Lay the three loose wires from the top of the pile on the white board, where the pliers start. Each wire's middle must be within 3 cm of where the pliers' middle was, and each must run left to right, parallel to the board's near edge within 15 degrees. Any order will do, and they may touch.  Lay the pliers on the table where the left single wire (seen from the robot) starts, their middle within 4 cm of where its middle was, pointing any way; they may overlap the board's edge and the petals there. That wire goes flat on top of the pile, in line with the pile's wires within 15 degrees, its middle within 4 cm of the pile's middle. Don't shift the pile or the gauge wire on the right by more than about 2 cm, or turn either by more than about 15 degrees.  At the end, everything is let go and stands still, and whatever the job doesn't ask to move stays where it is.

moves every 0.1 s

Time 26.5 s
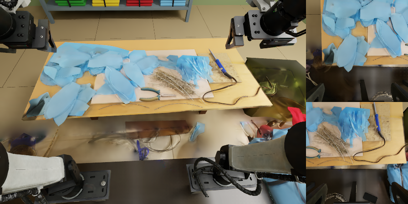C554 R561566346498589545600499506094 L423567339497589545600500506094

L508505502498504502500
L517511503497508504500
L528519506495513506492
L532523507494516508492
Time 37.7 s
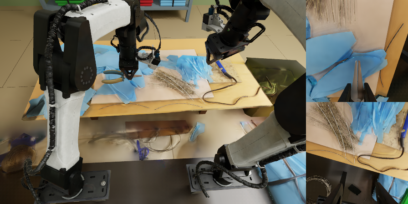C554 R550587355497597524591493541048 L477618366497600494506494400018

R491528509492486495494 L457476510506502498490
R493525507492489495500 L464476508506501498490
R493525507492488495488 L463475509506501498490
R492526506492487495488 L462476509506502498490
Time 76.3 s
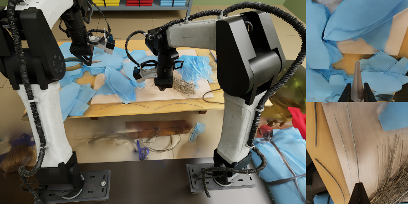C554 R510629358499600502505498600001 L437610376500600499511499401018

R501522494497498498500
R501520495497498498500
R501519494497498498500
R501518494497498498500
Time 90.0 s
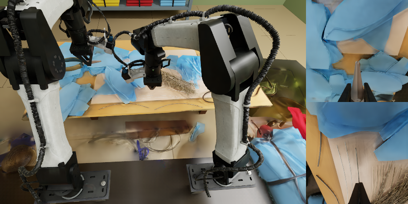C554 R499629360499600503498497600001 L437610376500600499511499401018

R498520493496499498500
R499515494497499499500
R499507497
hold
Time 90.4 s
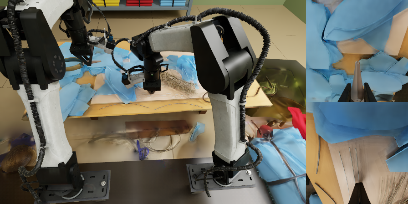C554 R499635359501600500497500600001 L437610376500600499511499401018

hold
hold
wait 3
R500499499499500500514
R500499499500500500509
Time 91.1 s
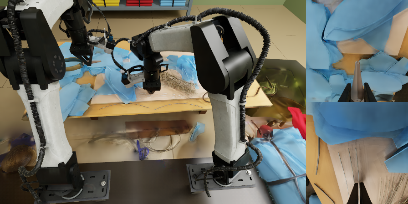C554 R499635359501600500497500600003 L437610376500600499511499401018

R500499499500500500506
hold
hold
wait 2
R500485499500500500506
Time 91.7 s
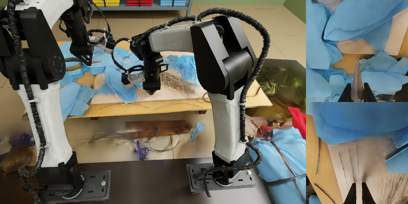C554 R499635359501600500497500600010 L437610376500600499511499401018

R500470498500501500506
R493458491500507500500
R486449485501513501500
R480456474501520501500
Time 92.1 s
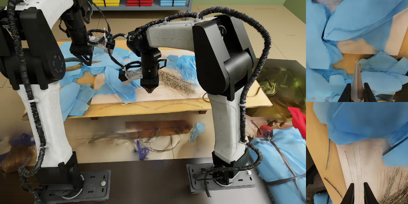C554 R497630358501600499499501600014 L437610376500600499511499401018

R479465468501524501500
R486475476500521500500
R491489482500520500500
R495497487501518500500
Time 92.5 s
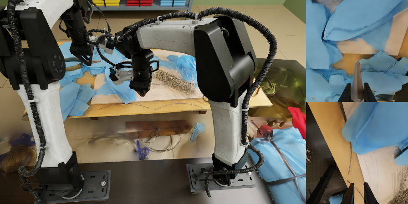C554 R490624349501600498515501599014 L437610376500600499511499401018

R495501489501516501500
R494500491502512501500
R493498499504509503500
R494498504505507503500
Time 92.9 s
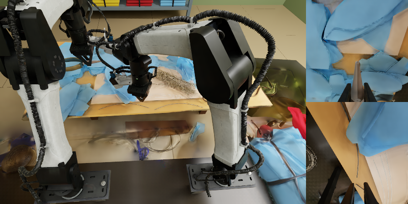C554 R490628345503600496526503597014 L437610376500600499511499401018

R496500505504505503500
R496500504504504503500
R496501504504503503500
R496502504504503503500
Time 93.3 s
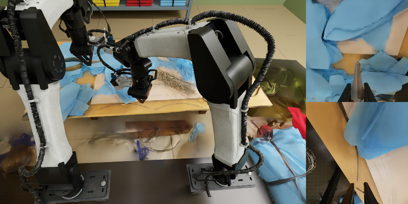C554 R490630345503600496528503596014 L437610376500600499511499401018

R496501505504502503500
R495498505504502503500
R495496505503502502500
R496495505503502502500
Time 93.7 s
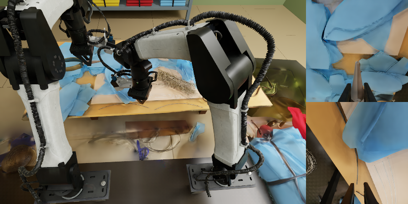C554 R490631345502600497528502596014 L437610376500600499511499401018

R496495504503502502500
R496495504503502502500
R496495504503502502500
R497495503503502502500
R498495503
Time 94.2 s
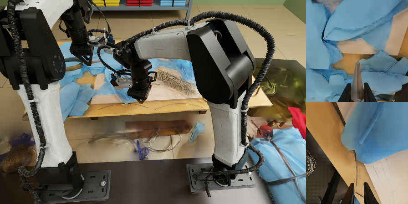C554 R489632346501600498529501596014 L437610376500600499511499401018

R499495502
R500495501
R500496501
R501498500
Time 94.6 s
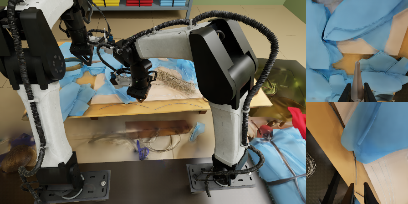C554 R488630346500600500530500595014 L437610376500600499511499401018

hold
hold
hold
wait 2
R501506499500499499500
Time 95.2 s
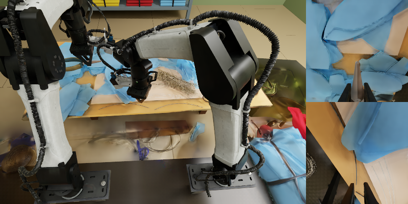C554 R489630346500600500530500595014 L437610376500600499511499401018

R501512497500498500500
R501512497
R500512498
R497510502
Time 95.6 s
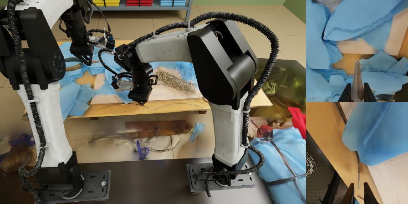C554 R489634344501600499529501596014 L437610376500600499511499401018

R497511502
R498508501
R499507501
R499507500
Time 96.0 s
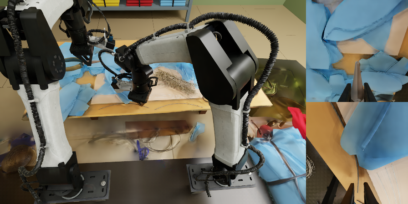C554 R489635345499600500529500596014 L437610376500600499511499401018

R500509500
R500510499
R501511499
R500512499
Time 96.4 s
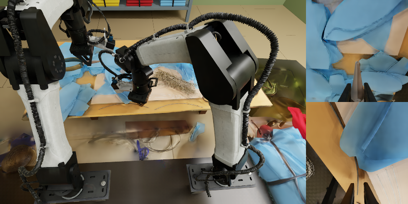C554 R489636345499600501529500596014 L437610376500600499511499401018

R501512499
R501511499498498498500
R501510499498498498500
R501510499498499498500
R501510499498499498500
R501510499498499498500
R501510499498499498500
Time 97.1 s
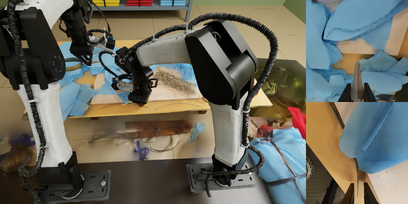C554 R489637345499600501529500596014 L437610376500600499511499401018

R501509499
R500506500
R499503500
R499502500
R499502500
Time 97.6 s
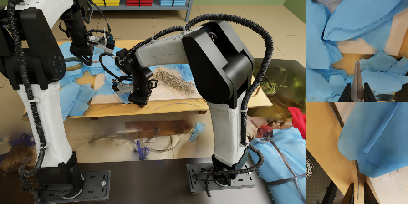C554 R489638345500600500529500596014 L437610376500600499511499401018

R500502501
R500502500
R500502500
R500502500
R500502500
R500502500
R500502500
hold
R500501500
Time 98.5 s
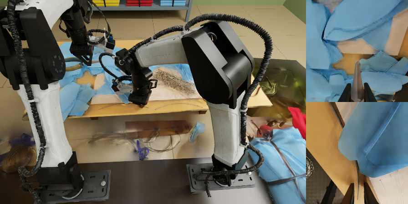C554 R489638345500600500528500596014 L437610376500600499511499401018

R500501500500500500485
R500502500500500500485
hold
R501501499
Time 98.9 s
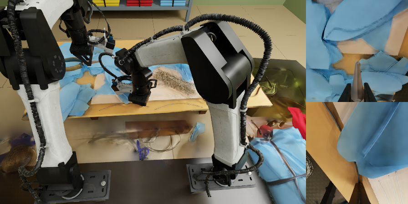C554 R489638345500600500528500596000 L437610376500600499511499401018

R501501499
R501501499
R501500494
R502498489
R502496483
R503494478
R503486477
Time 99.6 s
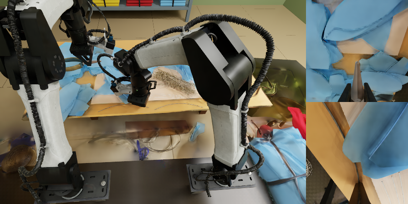C554 R488638344500600502527498596000 L437610376500600499511499401018

R505477478
R507463484498503500500
R509449488498504500500
R507439492499504501500
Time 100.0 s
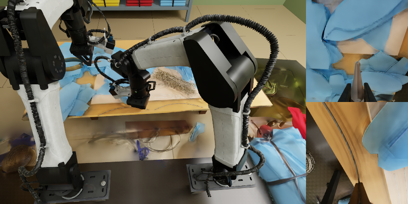C554 R488634340503600499525500597000 L437610376500600499511499401018

R503434495501504503500
R505448493500504503500
R509463490499504501500
R509475490499503501500
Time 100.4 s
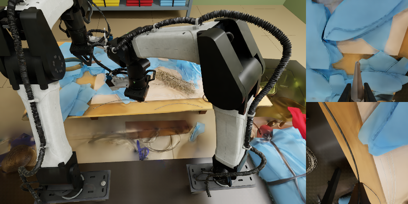C554 R488625341502600500525499597000 L437610376500600499511499401018

R507478491499503501500
R505478493500504502500
R505478494500504502500
R503478495501503503500
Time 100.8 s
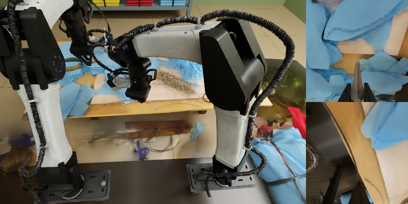C554 R489623339503600499526500596000 L437610376500600499511499401018

R501482498501502503500
R499489499501501503500
R499498500
R500503500
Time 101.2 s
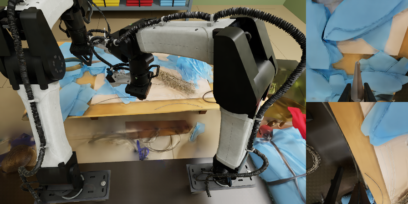C554 R489618339500600500528500596000 L437610376500600499511499401018

R501503501
R501503501
R501503501
R501503501
R501503501
R500503500
R500503500
R500503500
R513501507500505499500
R526498513500510499500
R537497518500515500500
R542493521501517500500
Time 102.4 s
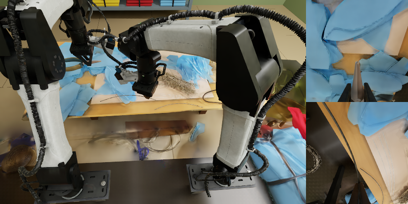C554 R497620342502600498537501593001 L437610376500600499511499401018

R540490520502517501500
R538491519502516501500 L507501492500502501490
R540494518501516500500 L515503485501504502490
R540496518501517500500 L519502480502506502490
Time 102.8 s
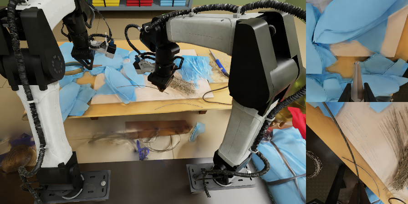C554 R510618349501600499553501585001 L438614372500600494509494401018

R539498518501516500500 L526494478506509503490
R538498517501516500500 L529489480509510504490
R537499517501516500500 L529491477509511504490
R527498513502512500500 L520493486508508504490
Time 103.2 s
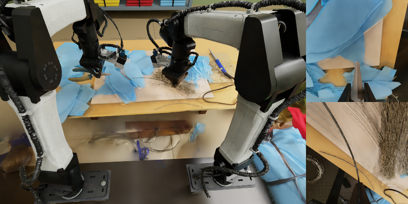C554 R522618355501600498567501575001 L449613362498600495497495400018

R527499513502512500500 L520497486508507504490
R529500515502512500500 L521498484508508504490
R534501518502514500500 L525499477507509505490
R528501516502512500500 L521495484507507503490
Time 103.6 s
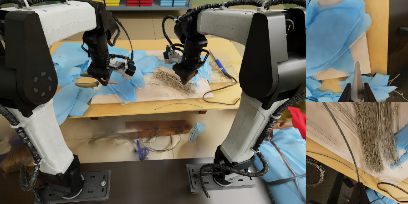C554 R532618358501600498576501565001 L457615354494600498486497401018

R521508515502510500500 L521495485507507503490
R516514515502508500500 L521498482507507504490
R518521516502509500500 L525500475506508505490
R516521513500508500500 L521498481506507503490
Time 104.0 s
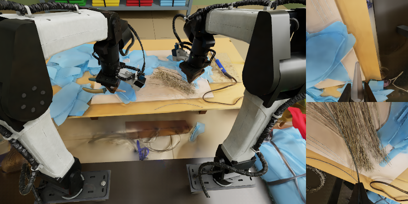C554 R538620361500600500581500559001 L465616346491600500476498403018

R511526509499506500500 L520504485506505503490
R504527507 L517510486507504503490
R501527505 L515514485506504503490
R501523505 L513516490506504502490
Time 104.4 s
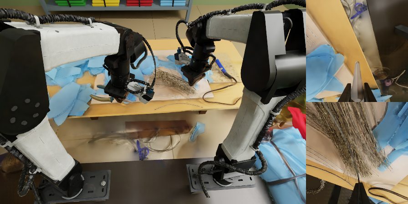C554 R540625362500600499582500557001 L471621339488599501469497405018

R501518506 L507515500507501501490
R501515506 L503514505507500500490
R501514505 L502511506506499500490
R501514503 L503510506506500500490
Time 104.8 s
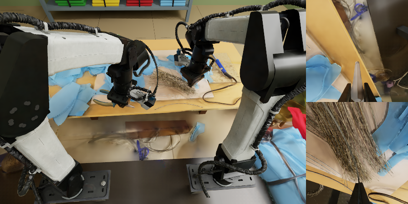C554 R540627363500600501582500557001 L472626338488599503468499405018

R501513502 L502509505505500500490
R501513502 L501510504504500501490
R502513502 L500510504503499501490
R501513502 L500510504503499501490
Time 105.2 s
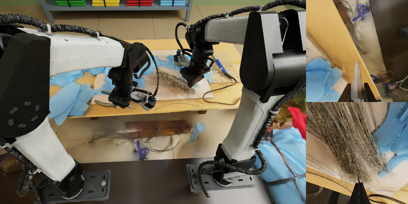C554 R540628363500600501582500557001 L472628338489599505468501405018

R501513502 L500512503503499502490
R502512502 L499511502
R502512501 L499509502
R502511501 L499507502
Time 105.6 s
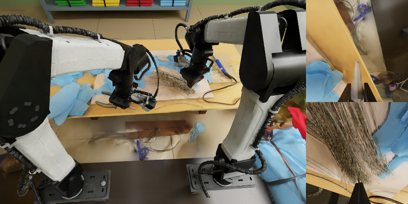C554 R540629363500600501582500557001 L472629338489599506468502405018

R502511501 L499507502
R501510502 L498507501
R501510502 L498506501
R501509501 L498504500
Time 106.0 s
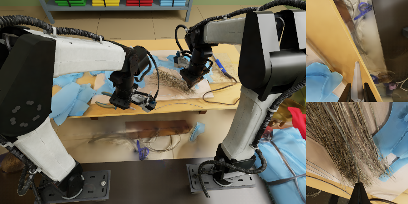C554 R540631363500600500583500556001 L472631339488599507468503405018

R501505501
hold
hold
hold
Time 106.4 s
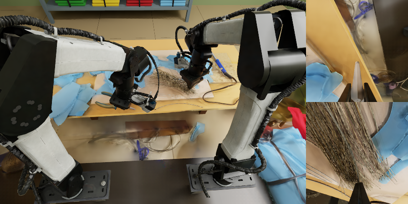C554 R540631363500600500583500556001 L472631339487599508469503405018

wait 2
R500501500 L500506500
L500512500
R500501500500500500514 L500516500
R500501499500500500512 L501516501
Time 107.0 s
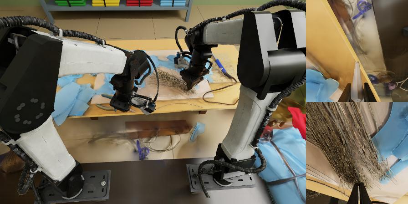C554 R540632363500600500583500555008 L472634338486599506469502405018

R500501500500500500509 L502513503
L503510504
R500488499 L502506504
R500475499 L502503503
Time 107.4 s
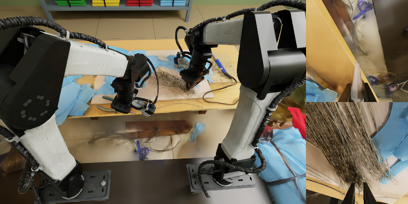C554 R540632363500600499583500555013 L472637338487599507469502405018

R500464499 L501502502
R500457500 L501501502
R500457499 L501502501
R501460495 L501501501
